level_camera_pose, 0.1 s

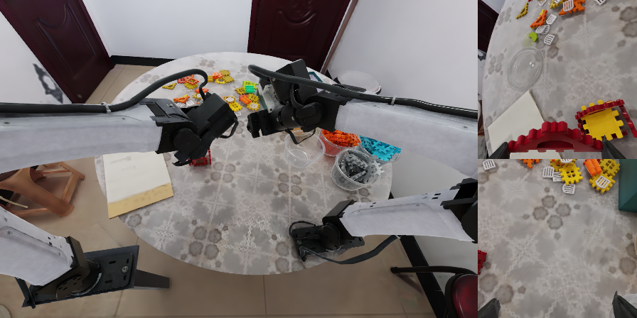R 104 390 415, -26 75 61, 91 -1 40, 91. L -114 398 367, -25 63 74, 86 49 -12, 71. Camera 563, 6 81 58, 100 -8 0
R526598354474575561591499540091 L472600342475563574586549488071

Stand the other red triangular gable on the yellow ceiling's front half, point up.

L478603336480546587596526508067
